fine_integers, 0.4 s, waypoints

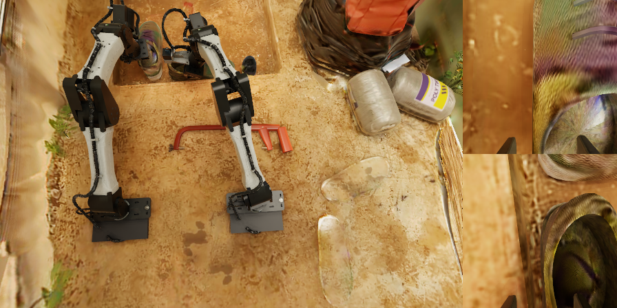R 508 -4 39, 10 45 -89, 99 -8 7, 43. L 590 186 34, 39 6 -92, 15 -99 0, 46. Camera -36 -118 853, 25 -4 -97, -6 -100 3
50827,-426,3945,-20505,-19292,-5730,4266,59026,18562,3375,-30378,-2210,-6281,4592

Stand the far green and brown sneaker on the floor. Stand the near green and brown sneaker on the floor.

51183,-134,1550,-20530,-19356,-5708,4176,59406,18574,1166,-30340,-2238,-6391,4588
